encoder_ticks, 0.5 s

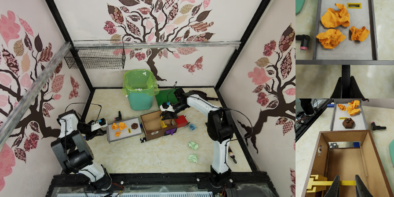R joints 20 119 95 -59 -57 -82, 345 -33 140, -23 81 -54, 96 27 0, 26. L joints 33 92 67 -76 34 111, 250 350 126, 17 -55 -82, -97 -26 -2, 12. Camera -124 62 889, 64 0 -76, -2 -100 -1
2273,3406,3133,1371,1399,1112,26,2421,3093,2807,1188,2439,3313,12

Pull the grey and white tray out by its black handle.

2275,3412,3095,1428,1402,1119,0,2351,3034,2856,1112,2453,3225,0
